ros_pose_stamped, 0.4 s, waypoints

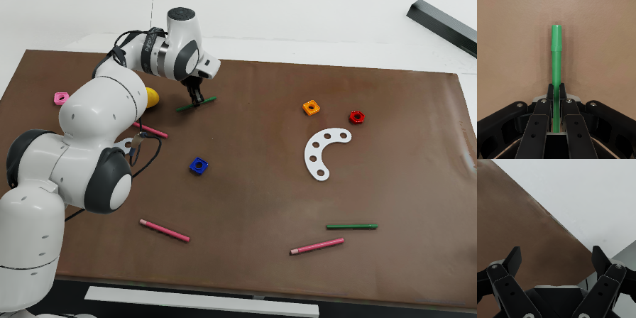R 328 -752 157, 0 1 -100, -72 -69 0, 87. L 723 172 19, -2 -1 -100, -90 -44 2, 9. Camera 14 -5 929, 48 2 -87, 6 -100 1
right_pose: {position: {x: 0.3282, y: -0.7521, z: 0.1574}, orientation: {x: -0.919, y: 0.394, z: 0.003, w: 0.001}}
right_gripper: {position: 0.0871}
left_pose: {position: {x: 0.7235, y: 0.1723, z: 0.0187}, orientation: {x: 0.849, y: -0.528, z: -0.007, w: 0.008}}
left_gripper: {position: 0.0088}

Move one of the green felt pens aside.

right_pose: {position: {x: 0.3283, y: -0.7521, z: 0.1574}, orientation: {x: -0.919, y: 0.395, z: 0.003, w: 0.001}}
left_pose: {position: {x: 0.7296, y: 0.1739, z: 0.0137}, orientation: {x: 0.850, y: -0.527, z: -0.002, w: 0.000}}
left_gripper: {position: 0.0000}
